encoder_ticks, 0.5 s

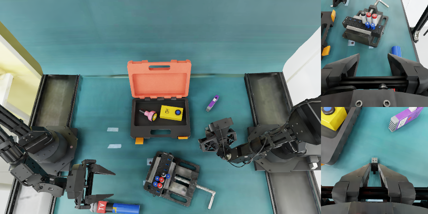R joints 16 9 57 -68 49 147, 74 -208 15, 68 21 -71, 31 -95 2, 14. L joints -54 -16 61 88 44 -124, -149 177 128, 1 -85 -53, -100 0 -2, 60. Camera -202 -7 873, 42 1 -91, 0 -100 -2
2233,2147,2702,1271,2611,3716,14,1434,1871,2743,3054,2552,634,60

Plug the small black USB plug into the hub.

2232,2049,2691,1351,2656,3594,0,1434,1871,2743,3054,2552,634,62
